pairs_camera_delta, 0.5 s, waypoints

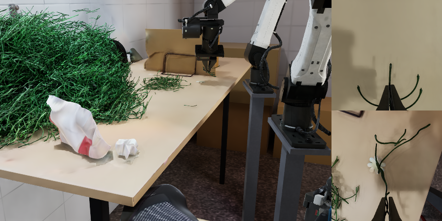R 160 -156 1276, 2 73 68, 100 1 -5, 5. L 179 181 330, -20 98 7, -70 -19 69, 3. Camera 337, 0 -96 -29

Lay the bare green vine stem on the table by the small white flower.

R: position x=+12 y=+32 z=+23 rotation rx=+1.7 ry=+8.3 rz=+1.4 grip=-5 | L: position x=+5 y=+39 z=-11 rotation rx=+0.1 ry=+1.2 rz=+1.3 grip=-3
